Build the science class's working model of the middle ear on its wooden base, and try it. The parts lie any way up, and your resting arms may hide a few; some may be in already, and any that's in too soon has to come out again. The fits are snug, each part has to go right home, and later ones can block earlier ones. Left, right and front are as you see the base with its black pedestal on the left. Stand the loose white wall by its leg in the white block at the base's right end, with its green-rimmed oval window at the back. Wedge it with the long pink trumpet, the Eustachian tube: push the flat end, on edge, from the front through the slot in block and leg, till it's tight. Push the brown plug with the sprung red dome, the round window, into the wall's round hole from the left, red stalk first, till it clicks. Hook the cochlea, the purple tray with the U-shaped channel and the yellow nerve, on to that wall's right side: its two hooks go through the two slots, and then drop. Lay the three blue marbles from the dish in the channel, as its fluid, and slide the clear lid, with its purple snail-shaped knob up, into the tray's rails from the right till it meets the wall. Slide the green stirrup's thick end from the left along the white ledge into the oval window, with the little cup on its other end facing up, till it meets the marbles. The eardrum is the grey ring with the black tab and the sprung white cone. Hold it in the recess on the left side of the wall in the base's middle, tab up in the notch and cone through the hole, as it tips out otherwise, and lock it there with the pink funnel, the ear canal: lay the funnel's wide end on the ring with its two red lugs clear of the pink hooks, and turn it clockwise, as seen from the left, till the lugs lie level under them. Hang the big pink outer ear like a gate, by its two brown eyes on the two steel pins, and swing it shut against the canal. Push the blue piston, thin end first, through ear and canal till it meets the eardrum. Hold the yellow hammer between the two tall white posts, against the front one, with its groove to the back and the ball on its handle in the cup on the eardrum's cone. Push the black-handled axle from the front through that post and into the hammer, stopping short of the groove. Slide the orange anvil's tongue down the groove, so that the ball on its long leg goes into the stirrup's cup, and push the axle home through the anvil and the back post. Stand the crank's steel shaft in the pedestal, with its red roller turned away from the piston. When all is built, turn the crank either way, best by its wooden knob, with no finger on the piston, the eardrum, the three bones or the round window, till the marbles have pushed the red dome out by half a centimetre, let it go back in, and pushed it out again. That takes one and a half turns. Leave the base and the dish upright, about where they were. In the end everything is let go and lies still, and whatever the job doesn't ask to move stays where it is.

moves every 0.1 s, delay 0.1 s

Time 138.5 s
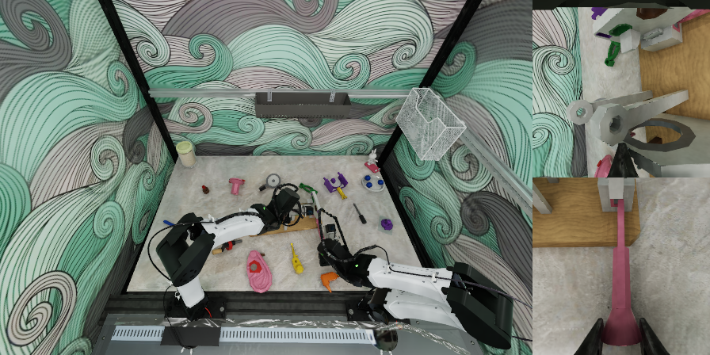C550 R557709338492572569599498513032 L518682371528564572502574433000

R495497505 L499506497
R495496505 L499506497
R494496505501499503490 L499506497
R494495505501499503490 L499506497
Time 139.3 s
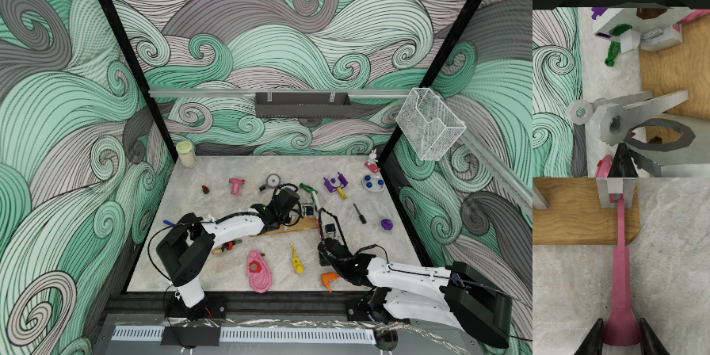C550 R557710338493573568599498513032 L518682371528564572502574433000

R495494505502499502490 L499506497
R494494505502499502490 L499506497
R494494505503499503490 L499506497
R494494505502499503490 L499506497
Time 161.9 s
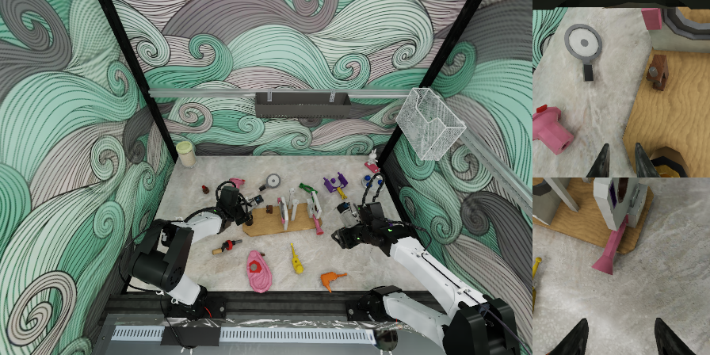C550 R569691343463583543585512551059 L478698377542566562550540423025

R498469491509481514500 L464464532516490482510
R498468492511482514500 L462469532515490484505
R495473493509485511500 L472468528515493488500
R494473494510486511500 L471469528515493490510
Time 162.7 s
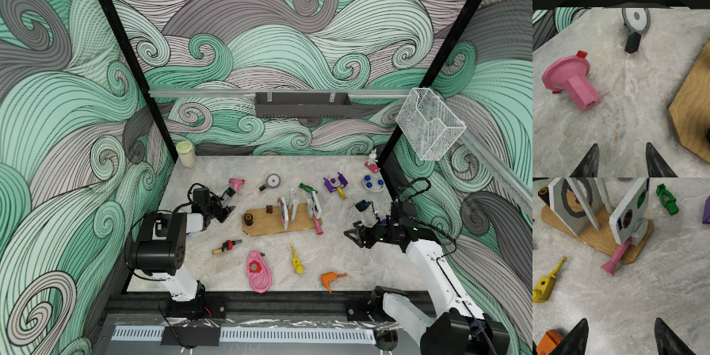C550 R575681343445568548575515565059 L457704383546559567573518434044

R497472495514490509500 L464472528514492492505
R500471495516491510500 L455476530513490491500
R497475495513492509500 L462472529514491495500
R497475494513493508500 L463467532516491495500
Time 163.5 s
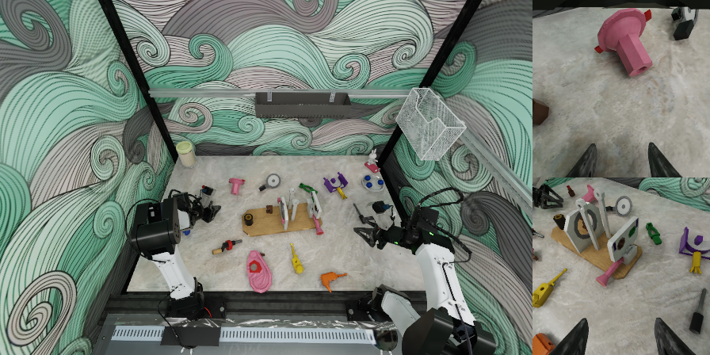C550 R581674343439552560572506569059 L440711387547554570585496447049

R496484492510495507500 L462468531516493499500
R497485492509496507500 L459469531515492499500
R497487492508497507500 L458470529515492500500
R493489492506496507500 L467468526515494502500
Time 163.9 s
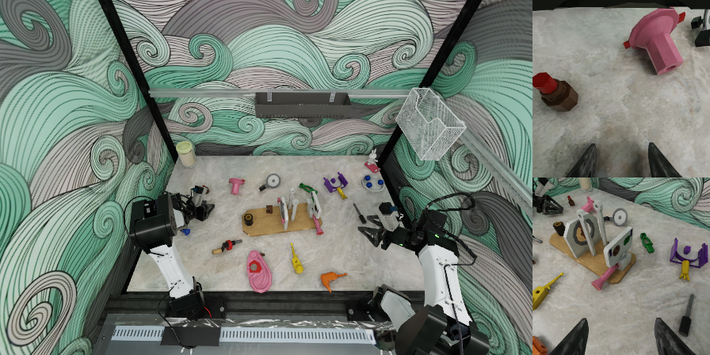C550 R583671343439546564572501569059 L432713390547550572587488452049

R493491493505496507500 L470470524514494503500
R493491493505497507500 L471472523513494504500
R494492493504497507500 L471473522513494504500
R494492493504497506500 L470474521512494505500
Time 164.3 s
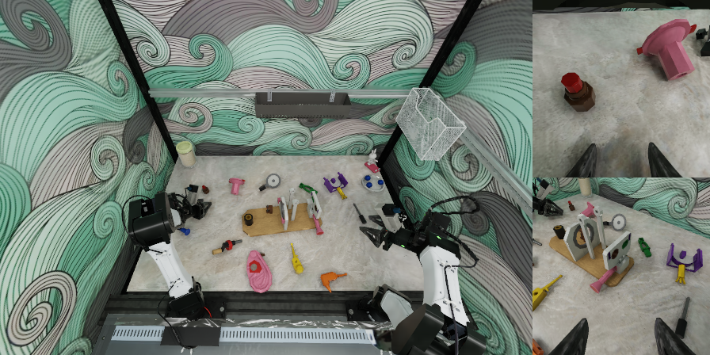C550 R584670343438543566573499569059 L428712393548547574587483454049

R493491494504497506500 L471475520512494505500
R493492494503497506500 L470476520511493505500
R493492494503497506500 L470477519511493505500
R493492494503497506500 L472478518510493506500
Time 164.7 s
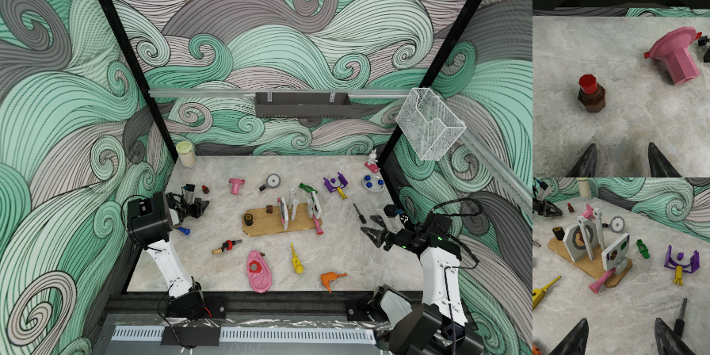C550 R585669343438541567573498568059 L426712394549545575587480455049

R493493494503497506500 L474478517510494507500
R492493494502497506500 L476478516510494508500
R492494494502497506500 L477478515510494508500
R491494494501497506500 L477478515510494509500
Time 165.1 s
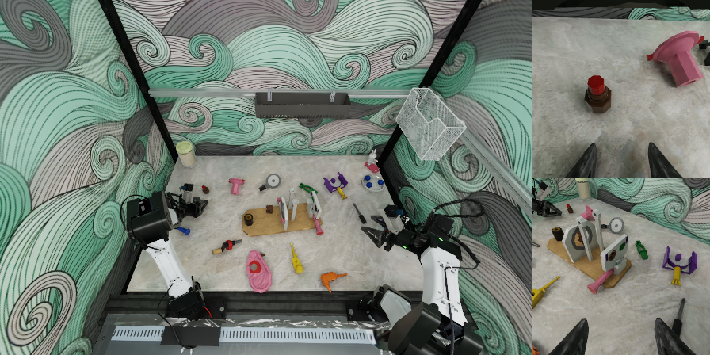C550 R585669343439541568573497568059 L425712395549544576587479456049

R491494494501497506500 L477478515510494509500
R492494495501497505500 L479479515510495508500
R495496497501498504500 L486479513509497507500
R497498498 L492482510508499506500
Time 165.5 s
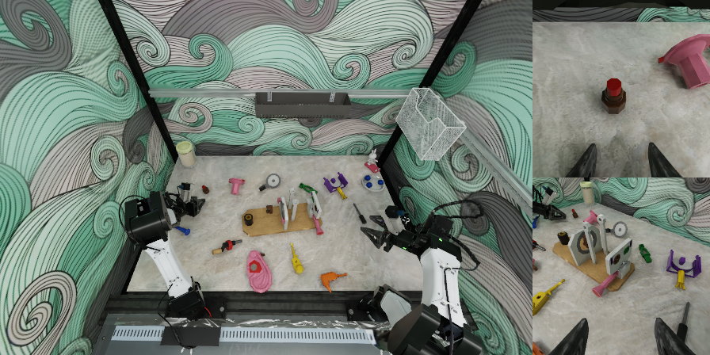C550 R584668341435537567572499570059 L420710397543543579590484460049

L497486506506500504500
L499489504504500502500
L500490502503501502500
L501493501
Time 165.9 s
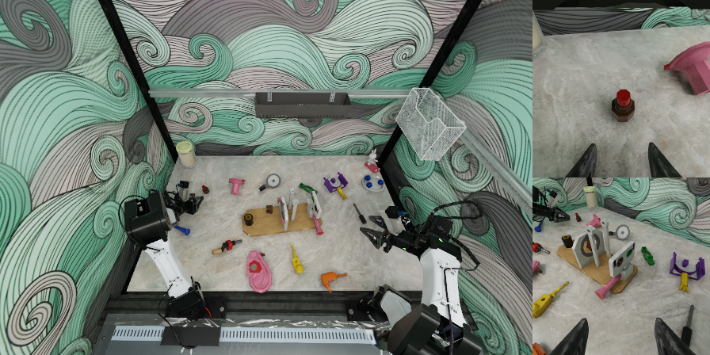C550 R583667341434536566571500570059 L419708398542541581591487460049

L501496500
hold
L502501499
L502501499
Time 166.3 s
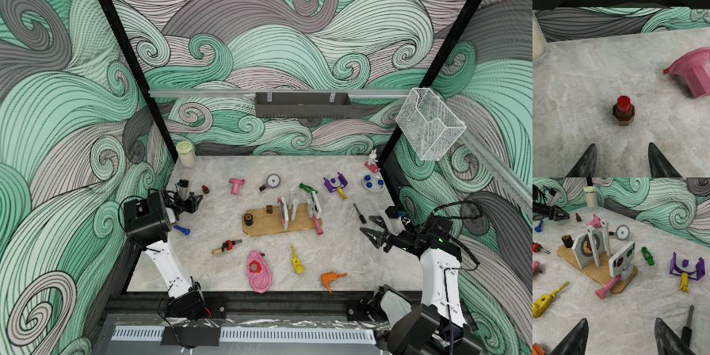C550 R583667341434536566571500570059 L419707399541540582591489459049

L502501499
L502501499
L502501499
L501501499
hold
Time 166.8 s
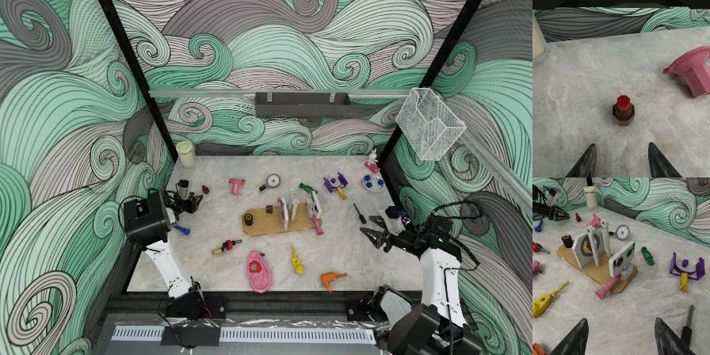C550 R583667341434536566571500570059 L419707399541540582591489459049

hold
hold
hold
L506503508
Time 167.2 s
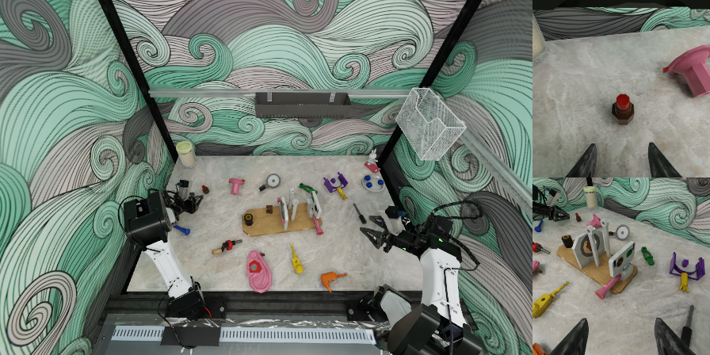C550 R583667341434536566571500570059 L419707398542541581591489459049

L511507516500502499500
L509507515
L510515515
L508522512496499498500
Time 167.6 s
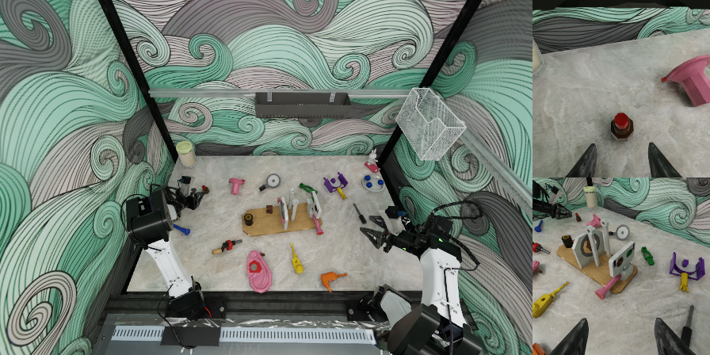C550 R583667341434536566571500570059 L422704403544538581589492456049

L507523513496499498500
L505520510496498498500
L503518508497498498500
L501518507497498499500
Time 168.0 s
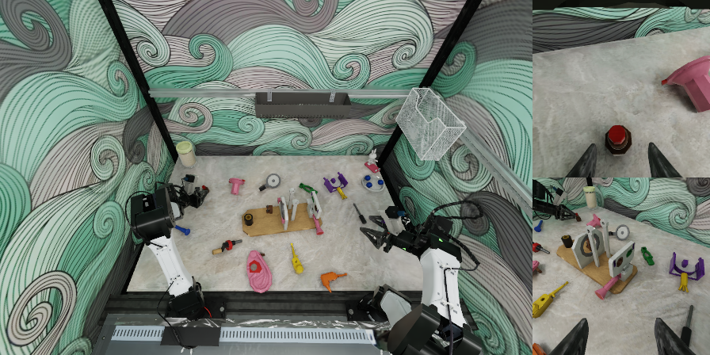C550 R583667341435536566571500570059 L424707406545539580589491454049

L502519509497498499500
L503519509497498499500
L504519508496498499500
L503519507496498498500
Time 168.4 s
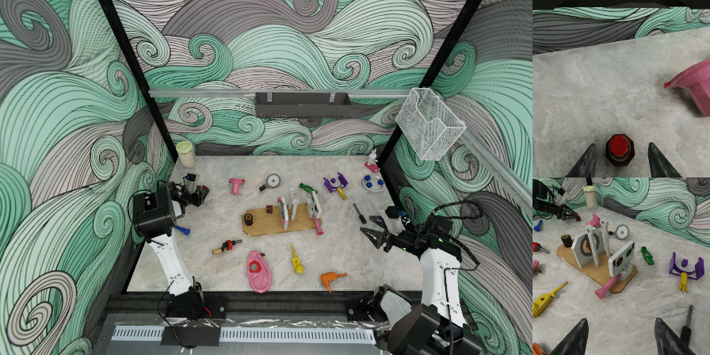C550 R583668341435536567571500570059 L425708409546539580588491454049

L501518505496497498500
L500519502496497498500
L500518500496497498500
L500518500496497499500
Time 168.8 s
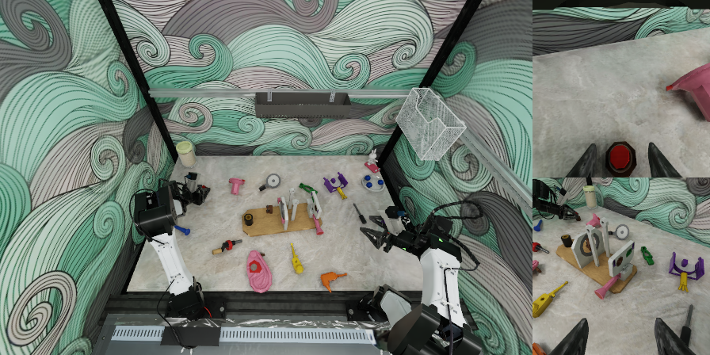C550 R583668341435536567571500570059 L426708410546539580588491454049

L500518500496497499500
L500518500496498499500
L500515499497498499500
L500508500
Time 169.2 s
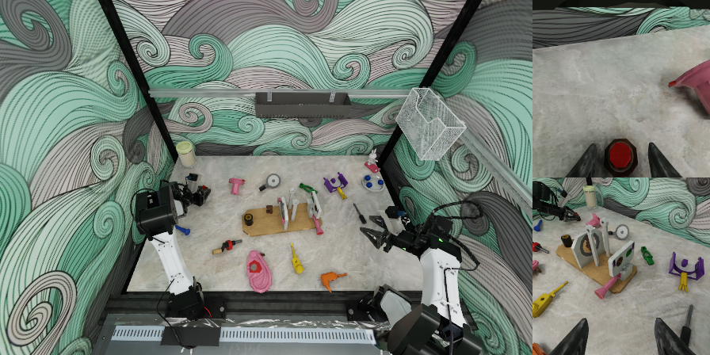C550 R583668341435536567571500570059 L426712410545541579589489455049

hold
hold
hold
hold
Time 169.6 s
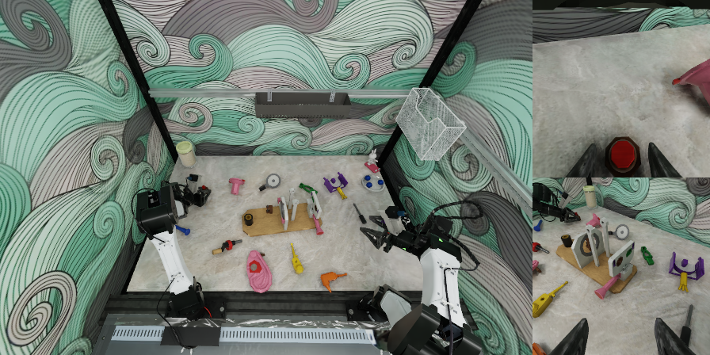C550 R583668341435536567571500570059 L426712410544541580589489456049

L500501498
L500501498
L500501498
L500501498
L500501498
L500501498
L500501498500500500460
L500501499500500499460
L501500499500500500470
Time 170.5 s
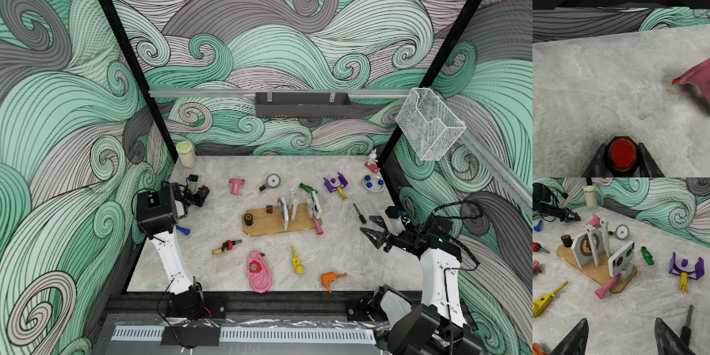C550 R583668341435536567571500570059 L426712410544541580589489456027

L501500500500501500473
L501500500500501500473
L500500500500500499473
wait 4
L501491500
L501482499
